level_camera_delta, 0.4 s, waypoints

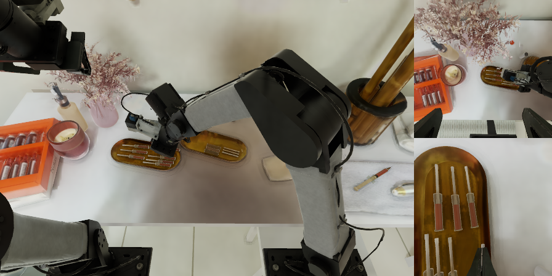R -140 546 413, -49 82 30, 25 -20 95, 2. L -264 253 362, 0 88 47, 100 1 0, 92. Camera 573, 1 78 62, 100 -1 0

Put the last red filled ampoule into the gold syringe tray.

R489503491496495502498 L500500500500500500501
